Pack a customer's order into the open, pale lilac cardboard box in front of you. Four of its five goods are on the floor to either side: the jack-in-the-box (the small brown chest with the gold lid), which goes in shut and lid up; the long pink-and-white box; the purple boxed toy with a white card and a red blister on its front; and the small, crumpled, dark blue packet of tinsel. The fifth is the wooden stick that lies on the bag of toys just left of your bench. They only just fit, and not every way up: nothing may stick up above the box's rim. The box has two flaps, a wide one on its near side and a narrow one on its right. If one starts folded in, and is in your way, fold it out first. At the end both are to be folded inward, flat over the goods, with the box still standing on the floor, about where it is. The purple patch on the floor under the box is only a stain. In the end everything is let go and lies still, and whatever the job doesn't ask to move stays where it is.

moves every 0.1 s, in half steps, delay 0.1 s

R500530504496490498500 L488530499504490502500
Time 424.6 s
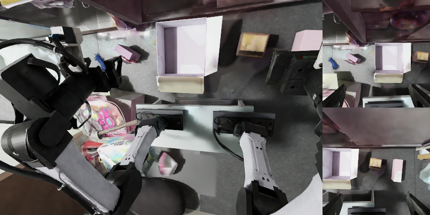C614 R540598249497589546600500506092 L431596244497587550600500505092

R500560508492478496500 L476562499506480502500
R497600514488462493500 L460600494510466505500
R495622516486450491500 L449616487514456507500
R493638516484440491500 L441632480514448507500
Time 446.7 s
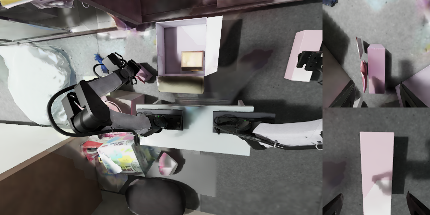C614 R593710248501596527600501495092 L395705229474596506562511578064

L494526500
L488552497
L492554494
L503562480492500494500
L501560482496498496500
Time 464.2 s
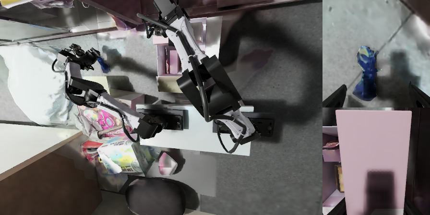C614 R457688269475597497497503600069 L319725245478596519572503569091

R498492506
R498492504
R498494502
R500494502
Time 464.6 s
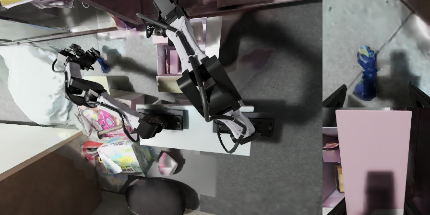C614 R457687270474597497497502600069 L319725245478596519572503569091

R500494502
R500494502
R500494502
R500494502
R500494502
R500494502
R500494502
R500494502
R500508508 L494526492506500502500
R499524516502498500500 L487554483514498503500
R499546514 L496572470512498499500
R504570508 L513582455504498492500
R514598495492498494500 L518576459500500492500
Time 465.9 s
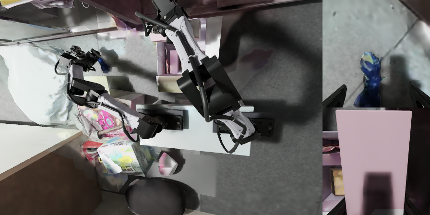C614 R454687273471596502497497600069 L315730243474594524570502571091

R521616485488498491500 L516564473500504496500
R521620481488498491500 L513562481500506496500
R521614481490498493500 L509560483
R523614479490500491500 L503538486
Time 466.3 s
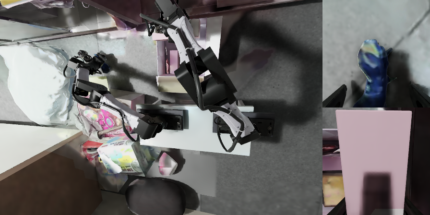C614 R453697275470595503497496600069 L317741238477594523570500571091

R523620475490502491500 L500516492
R523622475494508492500 L502510492
R524616471497510490500 L502510492
R524608467495512490500 L502510492
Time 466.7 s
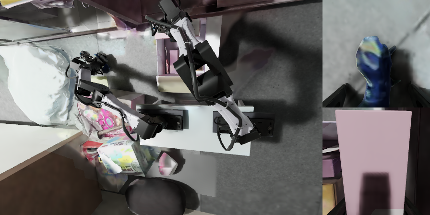C614 R453706277469595506497493600069 L317743238477594524571500571091

R522600469495514488500 L502510492
R522596469495514488500 L504510492
R522590469495512488500 L504510494
R522588469493512488500 L506510494
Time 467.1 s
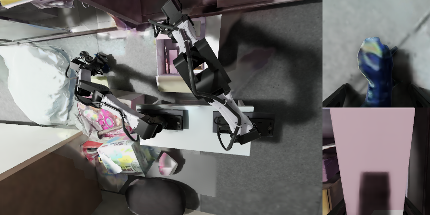C614 R453713277469595508499491600069 L317743238476594525571500570091

R518588471493512490500 L506510496
R518586471495512490500 L506510496
R514582473494512492500 L506510496
R512574473494512492500 L508510496
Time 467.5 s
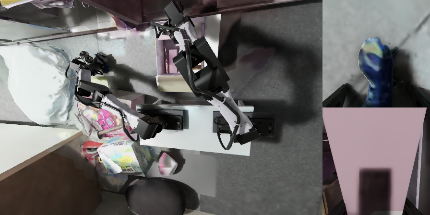C614 R454717276470595509500491600069 L317743238476594525572500570091

R512566473494512492500 L508508496
R512560473492510492500 L508508496
R508552472492510494500 L508508496
R506548472492508494500 L508508496
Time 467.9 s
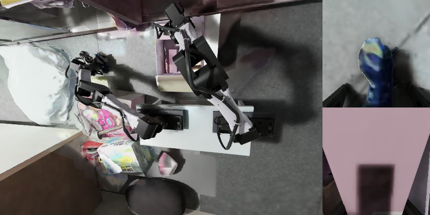C614 R455720276472595510501490599068 L316743238476594525572500570091

R508550472492508494500 L508508496
R508548472492508494500 L508508496
R506548472492508494500 L508508496
R508548472492508496500 L508508496
R508548472492508496500 L508508496
R508548472492508496500 L508508496
R508548472492508496500 L508508496
R508548472492508496500 L508508496
R508548472492508496500 L508508496
R500500500500500500500 L500500500500500500500
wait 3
R502498494500500498500
R507496490500500494500
R507496488499500488500
R505494486497500480500
R503494490498500472500
R502494504502500470500
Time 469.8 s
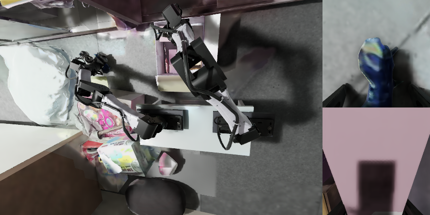C614 R455719274477597507500493600068 L316743238476594525572500570091

R505506510504502468500
R510522509502502468500
R512536505502502470500
R514544499500502472500
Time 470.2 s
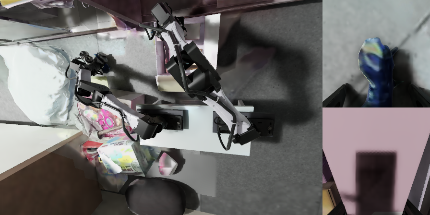C614 R452716275490599508499492600068 L316743238476594525572500570091

R518546493499502478500
R521546491497500484500
R523546489497500488500
R525544489497500490500
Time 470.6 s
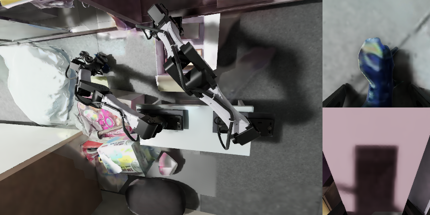C614 R451719276497600509499491600068 L316743238476594525572500570091

R525544489497500490500
R523544489497498490500
R523544489497498490500
R523540491499498490500
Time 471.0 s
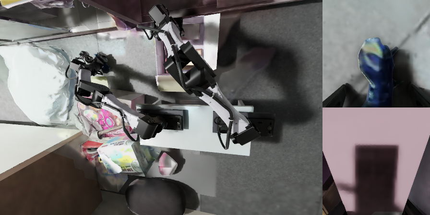C614 R452722276497600508500492600068 L316743238476594525572500570091

R520534493499498490500
R520528493499498490500
R520526493499498490500
R523526491497498490500
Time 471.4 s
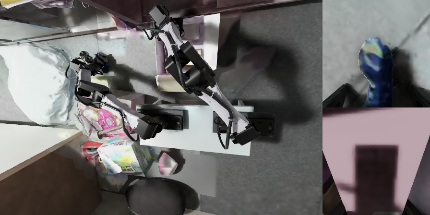C614 R452723276497600509500491600068 L316743238476594525572500570091

R525528491497498490500
R523524491496498492500
R518516493498498492500
R512506497
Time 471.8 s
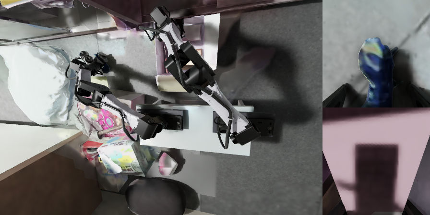C614 R453726275499600508500492600068 L316743238476594525572500570091

R510504499
R506502496
R504502498
hold
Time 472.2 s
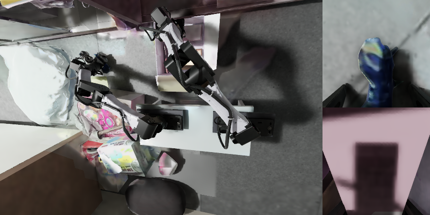C614 R454726275501600508499492600068 L316743238476594525572500570091

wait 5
R502502498
R502500498
hold
R502500498498500500514 L500500500500500500495
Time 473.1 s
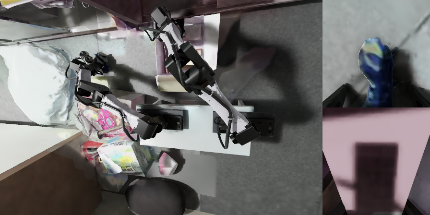C614 R454726275501600508499492600068 L316743238476594525572500570091

R502500498498500500511 L500500500500500500495
R500500498498500500506 L502500500500500500492
L504500502500500500492
L504500504500500498492
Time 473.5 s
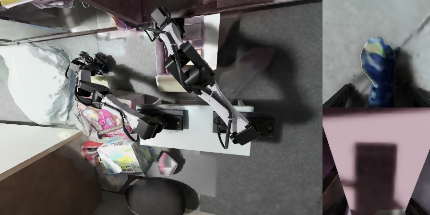C614 R454726275501600508498492600079 L316743237475594525571500570082

L506500506500500498492
L506500506500500498492
L504500504500500498492
L504500504500500500492
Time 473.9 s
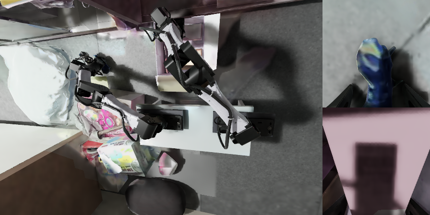C614 R454726275501600508498492600079 L316743237475594525571500570070

L502498504500500500492
L504500500500500498492
L502500500500500498495
L502500502500500500506
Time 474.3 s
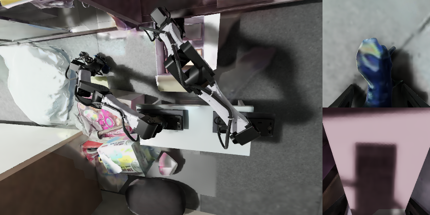C614 R454726275501600507498493600079 L316743237475594525571500570068

R496484504502502502506 L500490508
R494466508502502502506 L502482508
R496436506 L501474514
R491408512 L501464516
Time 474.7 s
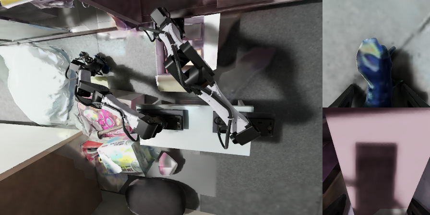C614 R454726274502600506498494600084 L316743237475594525571500570069

R493374512 L498442528
R493356514506500506500 L494420540
R512372505507502514495 L487400549
R530398496507504520495 L471378556505500510500
